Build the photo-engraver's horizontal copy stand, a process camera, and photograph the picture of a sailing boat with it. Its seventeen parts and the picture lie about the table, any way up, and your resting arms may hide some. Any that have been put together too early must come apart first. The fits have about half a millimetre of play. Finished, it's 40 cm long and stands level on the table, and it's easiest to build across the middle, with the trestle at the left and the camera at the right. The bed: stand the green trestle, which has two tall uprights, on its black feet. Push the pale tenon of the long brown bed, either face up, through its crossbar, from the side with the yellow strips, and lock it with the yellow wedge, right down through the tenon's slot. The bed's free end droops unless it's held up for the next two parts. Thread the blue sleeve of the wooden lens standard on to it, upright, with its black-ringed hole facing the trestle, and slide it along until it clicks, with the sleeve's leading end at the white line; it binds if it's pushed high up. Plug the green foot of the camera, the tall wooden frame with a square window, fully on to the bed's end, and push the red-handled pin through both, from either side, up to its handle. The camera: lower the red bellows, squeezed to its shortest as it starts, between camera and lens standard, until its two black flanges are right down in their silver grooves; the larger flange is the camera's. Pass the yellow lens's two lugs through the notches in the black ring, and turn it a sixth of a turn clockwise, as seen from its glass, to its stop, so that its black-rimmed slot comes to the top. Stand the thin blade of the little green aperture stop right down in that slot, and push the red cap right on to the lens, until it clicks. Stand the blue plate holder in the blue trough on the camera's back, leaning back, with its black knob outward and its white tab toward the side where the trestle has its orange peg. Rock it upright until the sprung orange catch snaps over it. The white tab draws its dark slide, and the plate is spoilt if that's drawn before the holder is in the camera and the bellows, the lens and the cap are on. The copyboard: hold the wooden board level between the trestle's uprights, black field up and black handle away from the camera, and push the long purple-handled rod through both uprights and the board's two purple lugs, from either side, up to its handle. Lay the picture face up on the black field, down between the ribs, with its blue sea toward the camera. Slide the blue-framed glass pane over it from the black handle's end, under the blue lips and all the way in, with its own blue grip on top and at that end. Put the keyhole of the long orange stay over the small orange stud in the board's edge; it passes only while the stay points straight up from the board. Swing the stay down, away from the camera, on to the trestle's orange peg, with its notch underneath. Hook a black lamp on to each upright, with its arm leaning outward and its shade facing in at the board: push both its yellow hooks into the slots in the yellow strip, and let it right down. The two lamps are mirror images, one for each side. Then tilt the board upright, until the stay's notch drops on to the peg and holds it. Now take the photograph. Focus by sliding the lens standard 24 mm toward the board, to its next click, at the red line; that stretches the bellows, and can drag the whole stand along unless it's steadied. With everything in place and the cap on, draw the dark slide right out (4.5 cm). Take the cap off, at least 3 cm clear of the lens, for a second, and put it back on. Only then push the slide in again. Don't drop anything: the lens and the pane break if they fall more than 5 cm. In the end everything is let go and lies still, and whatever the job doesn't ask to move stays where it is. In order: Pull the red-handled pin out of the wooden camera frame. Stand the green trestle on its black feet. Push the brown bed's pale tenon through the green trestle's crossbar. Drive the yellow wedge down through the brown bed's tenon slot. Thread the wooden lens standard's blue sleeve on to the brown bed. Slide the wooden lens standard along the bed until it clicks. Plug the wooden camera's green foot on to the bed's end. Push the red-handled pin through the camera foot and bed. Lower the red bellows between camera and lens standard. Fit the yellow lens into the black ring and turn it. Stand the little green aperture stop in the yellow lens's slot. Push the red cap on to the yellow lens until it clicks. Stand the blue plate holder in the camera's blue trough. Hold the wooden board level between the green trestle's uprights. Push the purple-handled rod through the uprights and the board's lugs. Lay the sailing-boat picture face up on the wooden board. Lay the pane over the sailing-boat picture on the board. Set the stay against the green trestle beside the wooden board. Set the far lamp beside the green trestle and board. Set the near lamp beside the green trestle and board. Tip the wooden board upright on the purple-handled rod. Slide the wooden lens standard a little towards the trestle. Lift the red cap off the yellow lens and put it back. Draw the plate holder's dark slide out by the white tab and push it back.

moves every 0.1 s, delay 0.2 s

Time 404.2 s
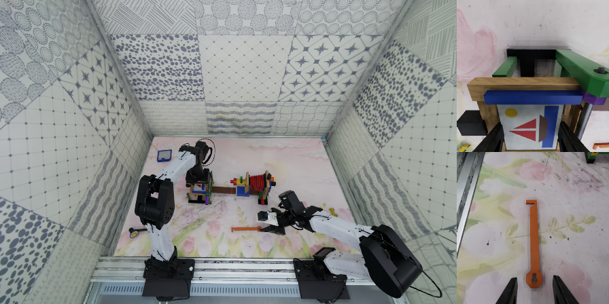C551 R535715314428570499499500600035 L465706361500600501600500494064

hold
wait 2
L500491497499501500500
L501482495498502500500
L494473513503505498500
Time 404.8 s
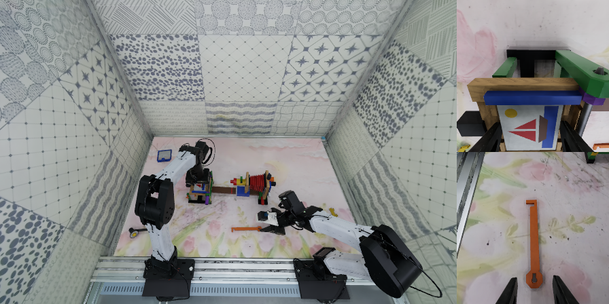C551 R535715314428570499499500600035 L465706360500600501600500494061

L486466532509507495500
L473471551515508494500
L460481561518507495500
L453499563518502498477
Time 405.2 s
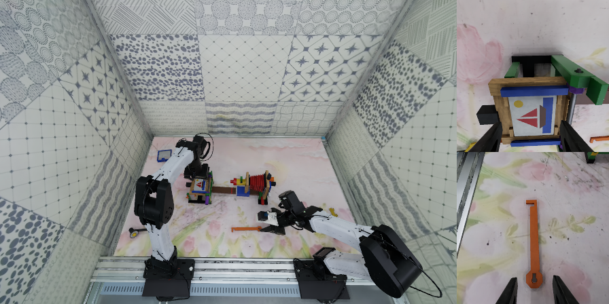C551 R535715314428570499499500600035 L462696368504600509600497491061

L452511565518499499477
L450516562519496500488
L447515562520495500500
L443513558520495501500
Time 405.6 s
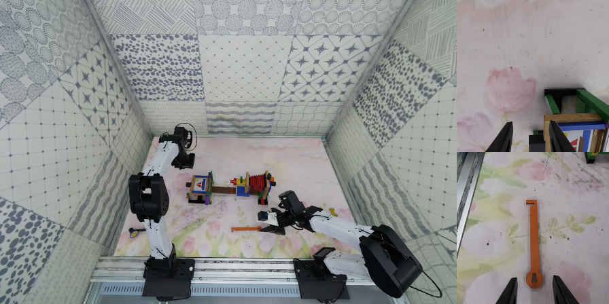C551 R535715314428570499499500600035 L445698383505598522600496494038

L440512555520495502500
L437512550520495504500
L434511546520494505500
L440508538517495505500
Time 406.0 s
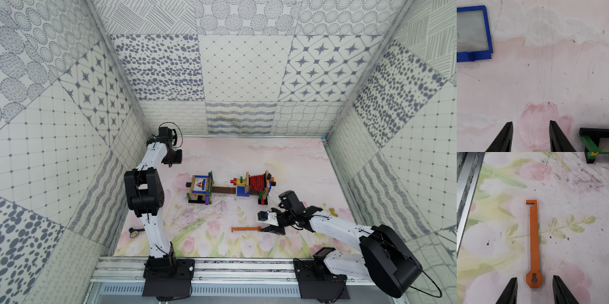C551 R535715314428570499499500600035 L426705396501594535600498504038

L446509530514496504500
L461509521510498503500
L472505517508499502500
L485500515507500502500
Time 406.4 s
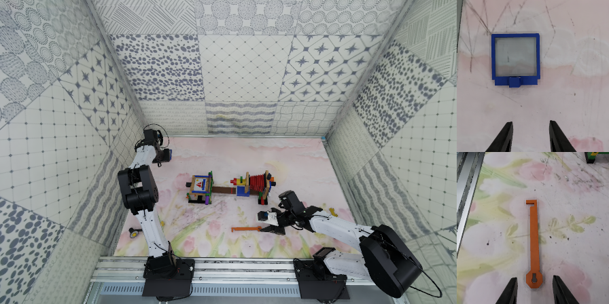C551 R535715314428570499499500600035 L408710403494589545599501512038

L493499513506501501500
L496499512505501501500
L496500510504501501500
L496500509504501501500
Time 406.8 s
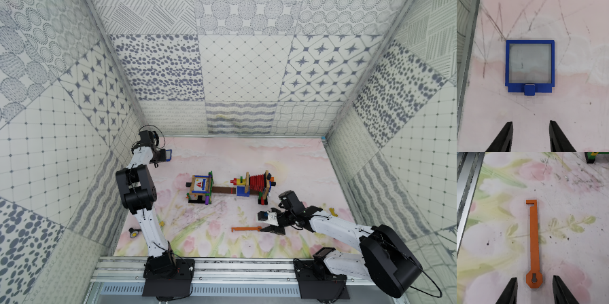C551 R535715314428570499499500600035 L406710404493588547599501513038

L496500509504501501500
L497500508503501500500
L498501505
L498500503
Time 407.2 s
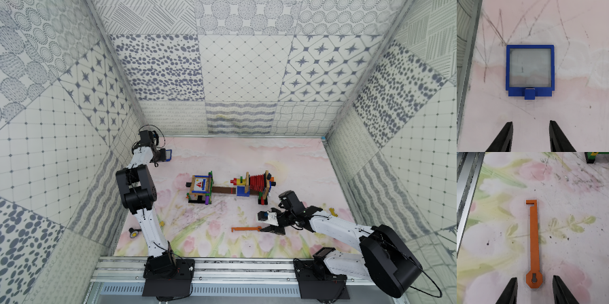C551 R535715314428570499499500600035 L405710406493587549599501512038

L498497502
L498495502
L499496502
L500497501
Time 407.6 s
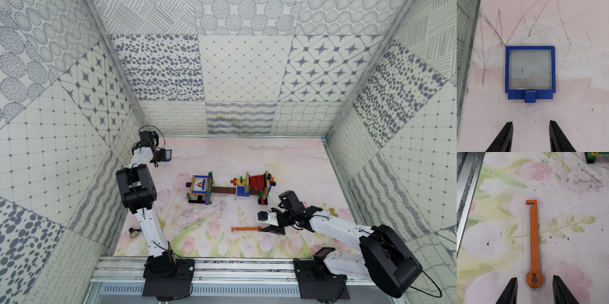C551 R535715314428570499499500600035 L405711406493587549599501512038

hold
hold
hold
L499510504498500500500
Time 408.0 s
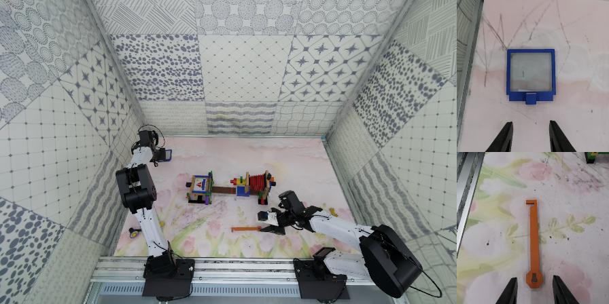C551 R535715314428570499499500600035 L405710407493586550599501512038

L498519509
L498520508497500500500
L500524507497500500500
L500519508
L499514510
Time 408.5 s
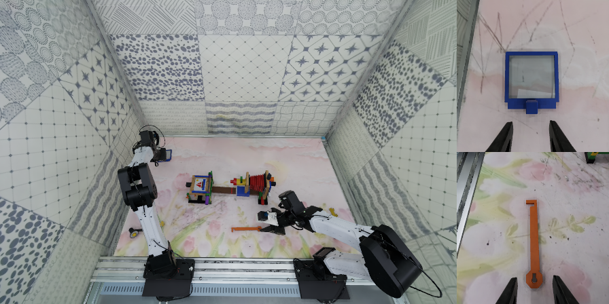C551 R535715314428570499499500600035 L404715409494587548599501512038

L500511509
L501510507
L501510506
L501510506
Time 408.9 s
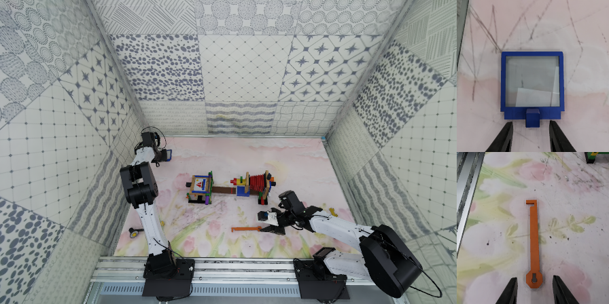C551 R535715314428570499499500600035 L404719411494587548599501512038

L502510506
L502511506
L502509505
L502507504
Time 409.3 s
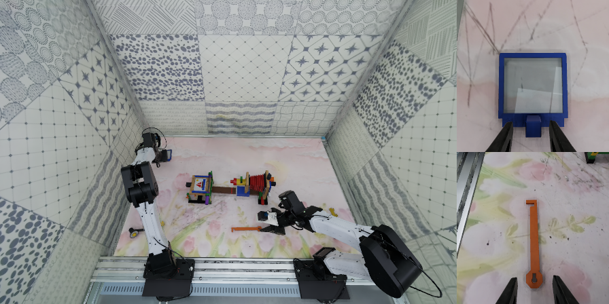C551 R535715314428570499499500600035 L403722412494587548599501512038

L502504503
L503503502
L502503502
L503503502
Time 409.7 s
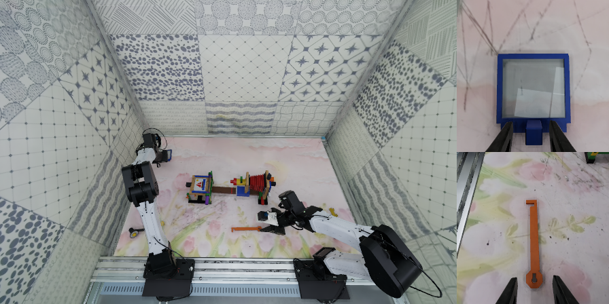C551 R535715314428570499499500600035 L403722413494587548599501512038

L501503501
L501503500
hold
hold
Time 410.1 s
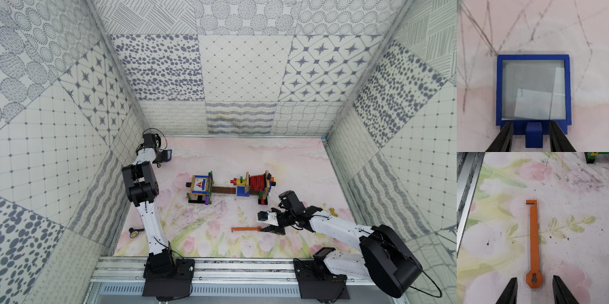C551 R535715314428570499499500600035 L403723413494587548599501512038

L501500500499500499462
L501500500499500499462
L500500499499500499484
L500501498499500499486
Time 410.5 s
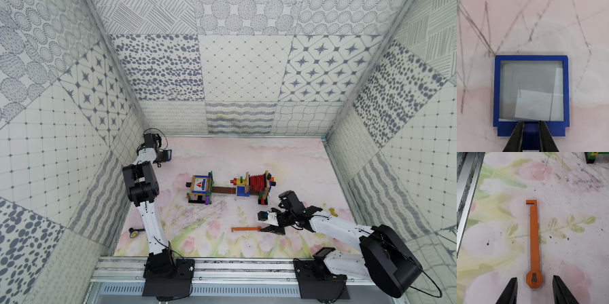C551 R535715314428570499499500600035 L403723414493587549599501511015

L500500497499500500486
L500501497499500500486
L500500497
L500500498
L500500498
L500500498
L501500498
L501500498
L501501498
L500500498
L500500498
L500500498
L501500498
L501501498
hold
L504493494497504500490
L507487489495508500490
L516476480492522502490
L524468471491535504490
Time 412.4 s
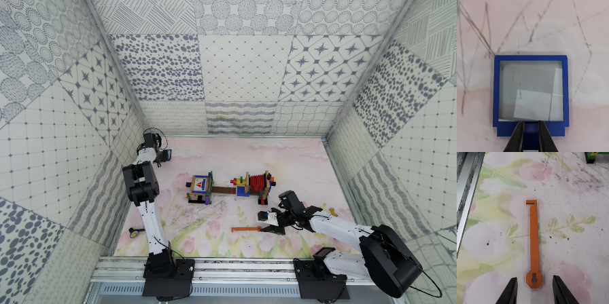C551 R535715314428570499499500600035 L403723413494588547599502510015

L532459465492546504490
L535453463495552503490
L537449464500555501490
L538449464503556500490
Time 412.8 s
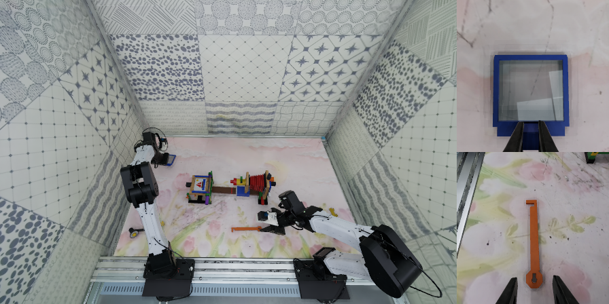C551 R535715314428570499499500600035 L410717401506594532597502475016

L539451461505556498490
L540454457506556496490
L541459453507556494490
L542461451508556492490
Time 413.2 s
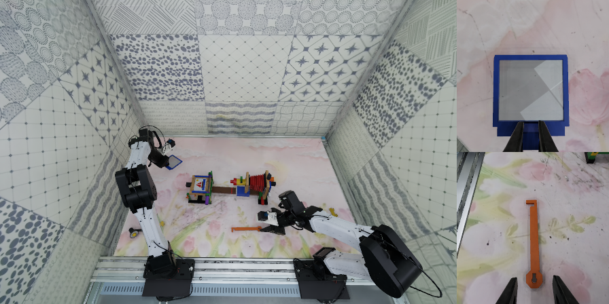C551 R535715314428570499499500600035 L419704389522594525571502430016

L539471447507555492490
L537479445507555492490
L531491449505547492490
L526499456503539493490
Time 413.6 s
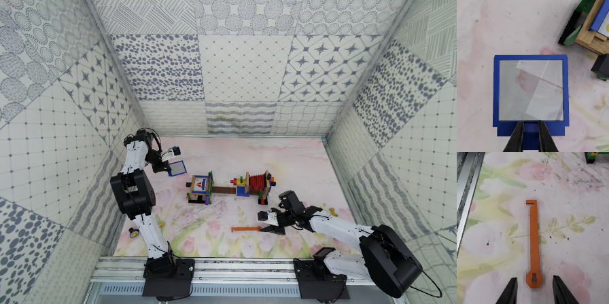C551 R535715314428570499499500600035 L427696373536593511527501404016

L519505472502525494490
L514507484502514494490
L510502494503507495490
L508498499504503496490
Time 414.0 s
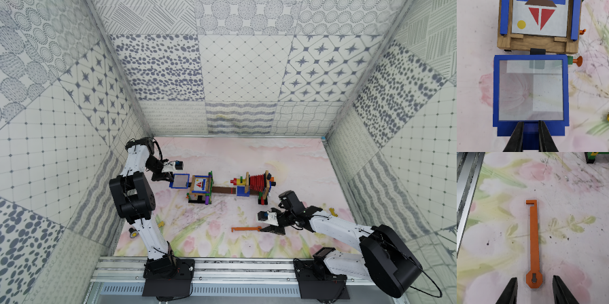C551 R535715314428570499499500600035 L432699362541591497497498400016

L506494503505501497490
L506494504505501497490
L506493504505501497490
L506492503505501497490
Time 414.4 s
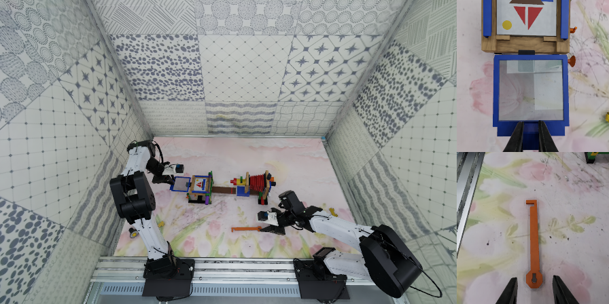C551 R535715314428570499499500600035 L432700361542591495495497400016

L506493503504500497490
L505495502503500497490
L503498502
hold
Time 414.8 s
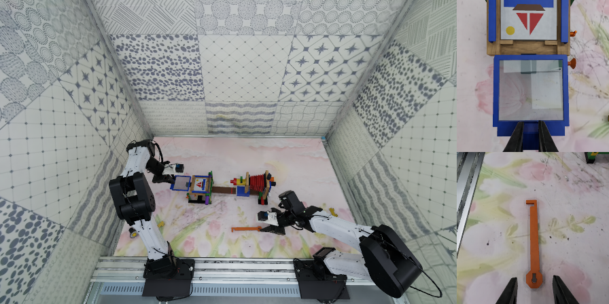C551 R535715314428570499499500600035 L433698361543590499495501400016

hold
hold
hold
L501503501500500501490
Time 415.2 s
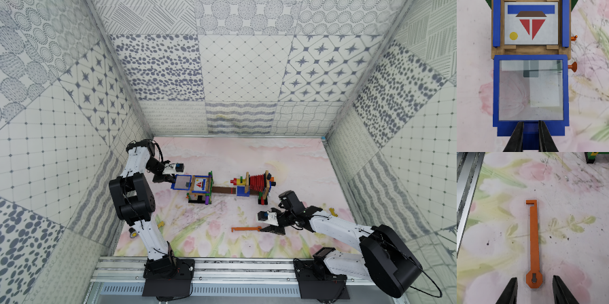C551 R535715314428570499499500600035 L434698362544590500495502400016

L502505502501500502490
L503506502
L503505502
L501504502
L500503501
L501502501
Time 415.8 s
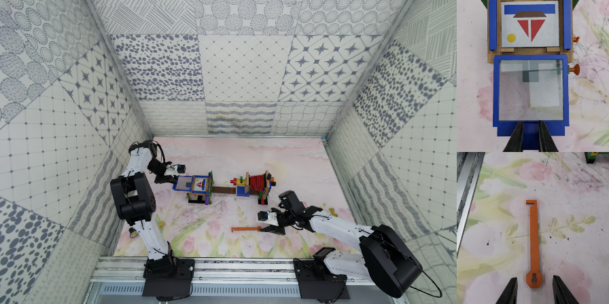C551 R535715314428570499499500600035 L436701362544590499493503400016

L501501501
L502501501
L502501500
L502501501
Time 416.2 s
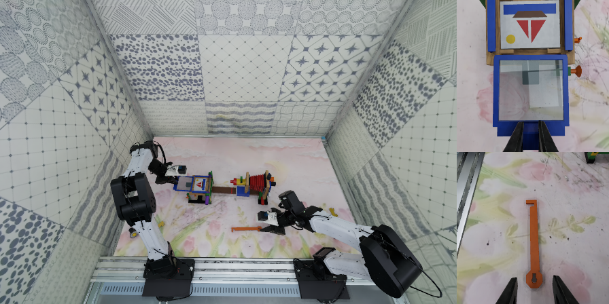C551 R535715314428570499499500600035 L436701362544590500493503400016

L503501501
L503501501499499500490
L503501501
L504502501499499499490
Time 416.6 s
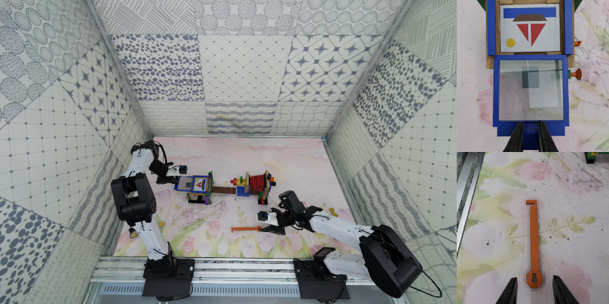C551 R535715314428570499499500600035 L438701361544590500493503400016

L505502501499499498490
L507502501499498497490
L508503500499498496490
L508503500498499497490
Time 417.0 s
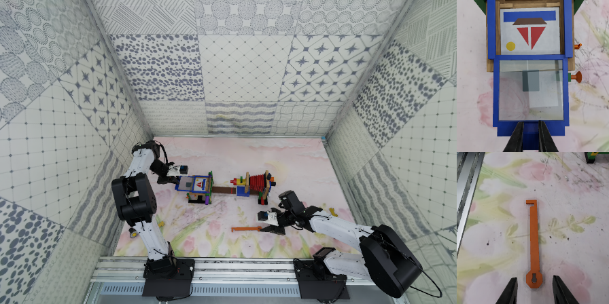C551 R535715314428570499499500600035 L438701362545589500493504400016

L509502500499499497490
L507502500
L507502500
L506501500
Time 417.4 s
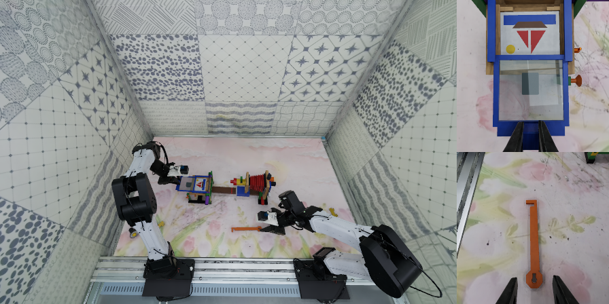C551 R535715314428570499499500600035 L439702361547588500493503400016

L506501500
L506501500
L505501500
hold
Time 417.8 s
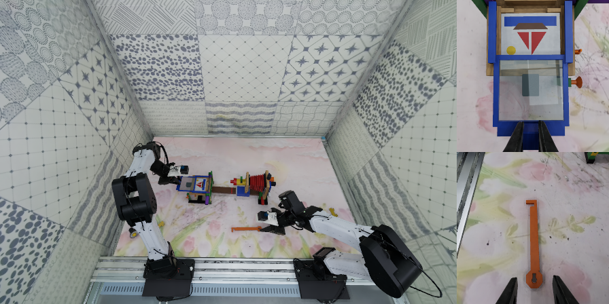C551 R535715314428570499499500600035 L441702361548588500493503400016

L497500500
L497500500
L497500500
L498500500
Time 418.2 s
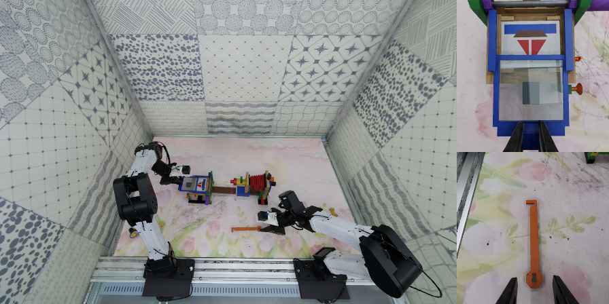C551 R535715314428570499499500600035 L442702361548588499493503400016

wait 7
L499500500499500501514
L498500500499500501507
L499500500499500501505
hold
L498501501
L499502500
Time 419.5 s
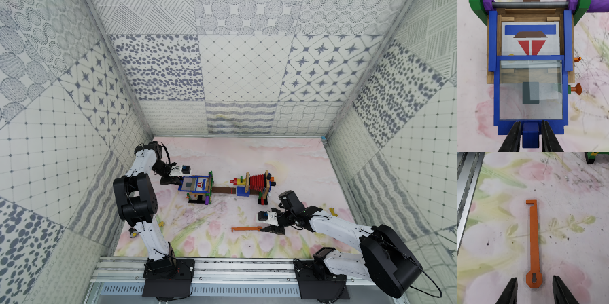C551 R535715314428570499499500600035 L442702361548588499493503400022

L499502500
L500503499
L501503498500501500500
L496503498
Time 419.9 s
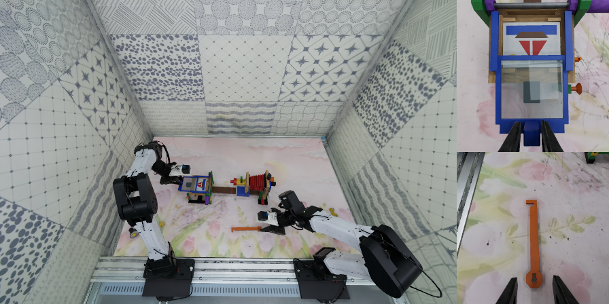C551 R535715314428570499499500600035 L442701361548588499494503400022

L491503498
L487503498
L485502498
L485502500
L486502501
L490503500
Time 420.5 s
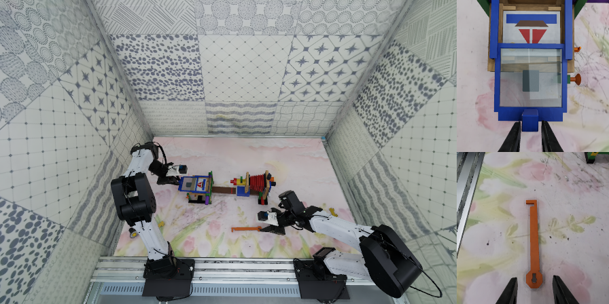C551 R535715314428570499499500600035 L437701361548588500495503400022

L495503499
L499503498499502500478
L500502499500502500478
L500502499500502500493
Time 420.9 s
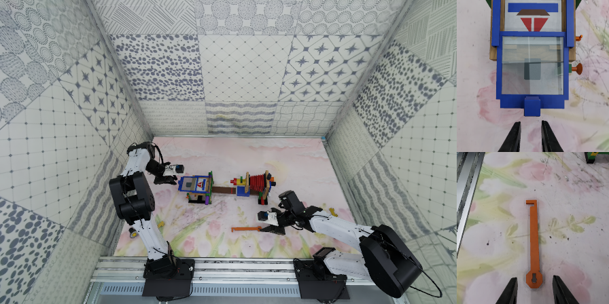C551 R535715314428570499499500600035 L435701362548588500495503400007

L500503499
L500502499
L500502500
hold
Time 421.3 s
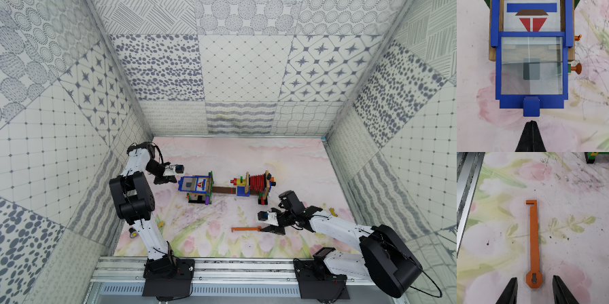C551 R535715314428570499499500600035 L435702362548588500494503400000

L500501501500499500500
L505500501
L511500502
L516500501
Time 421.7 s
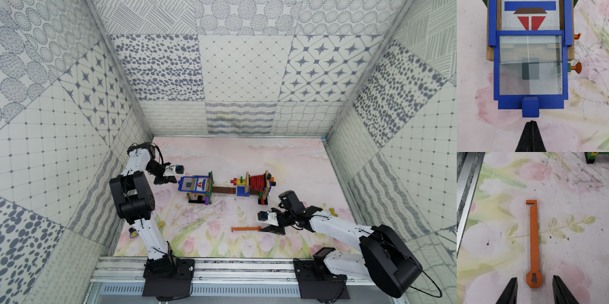C551 R535715314428570499499500600035 L435702362548588499493503400000

L519500501
L521499500
L521496501
L521494501503497500500
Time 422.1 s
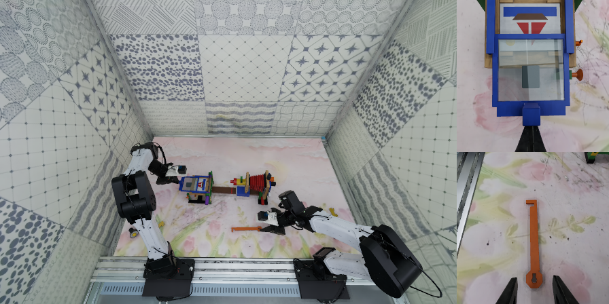C551 R535715314428570499499500600035 L438704361548588497493501400000

L521492501503497500500
L520491501504497500500
L518491502504498500500
L516492502503498499500
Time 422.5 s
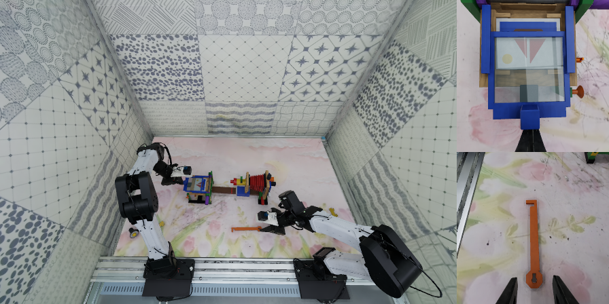C551 R535715314428570499499500600035 L444704361548588496493500400000

L514492502503498499500
L514493501503498499500
L515493501503498499500
L514492500504499499500
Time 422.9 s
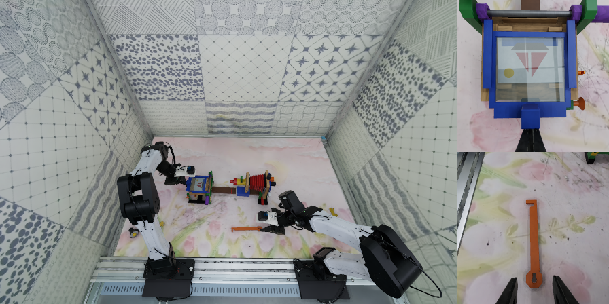C551 R535715314428570499499500600035 L447704361547588496493499400000

L511491500504499499500
L509491500504499499500
L507492501503499499500
L506492501503499499500
